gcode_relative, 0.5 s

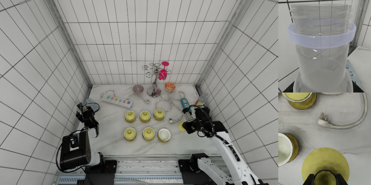R 216 -260 166, 43 19 -88, 40 -92 0, 28. L 343 480 177, 71 68 -14, 69 -72 -2, 62. Camera -98 47 896, 64 1 -77, -1 -100 -1

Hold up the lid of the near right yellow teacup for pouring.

T1 G91 G1 X0.0 Y0.0 Z0.0 A0.0 B0.0 C0.0 S21.3
T2 G91 G1 X12.6 Y8.8 Z-50.5 A0.0 B0.5 C1.8 S59.2
